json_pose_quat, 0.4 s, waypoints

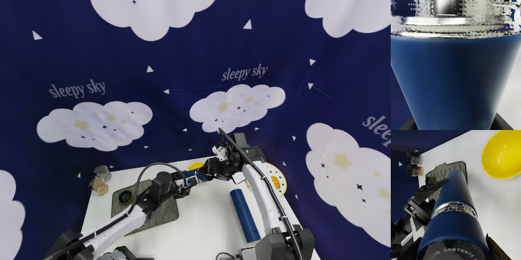R 289 -86 250, 17 67 -73, 9 -75 -66, 65. L 311 2 161, 67 -58 -46, -73 -39 -57, 65. Camera -59 -38 865, 70 0 -72, 0 -100 0
{"right": {"position": [0.289, -0.086, 0.250], "rotation": [0.357, -0.929, -0.013, -0.095], "gripper": 0.065}, "left": {"position": [0.311, 0.002, 0.161], "rotation": [0.006, 0.651, -0.553, 0.520], "gripper": 0.065}}

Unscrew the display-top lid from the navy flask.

{"right": {"position": [0.290, -0.099, 0.269], "rotation": [0.361, -0.927, -0.020, -0.103], "gripper": 0.024}, "left": {"position": [0.314, 0.007, 0.160], "rotation": [0.002, 0.659, -0.545, 0.519], "gripper": 0.024}}
